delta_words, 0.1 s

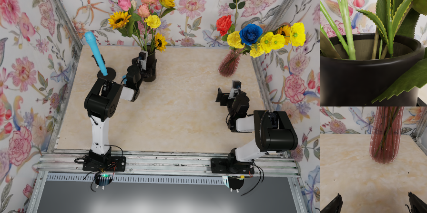R 370 818 527, 6 28 96, 100 -4 -5, 92. L -57 761 686, 35 3 94, 94 2 -35, 83. Camera 907, 1 89 46, 100 -1 0

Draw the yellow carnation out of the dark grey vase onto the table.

R left 30 up 27 near 11 tipaway 2 ccw 5 tipleft 1 close 12 L right 28 up 24 near 49 tipaway 3 ccw 2 tipleft 1 close 41
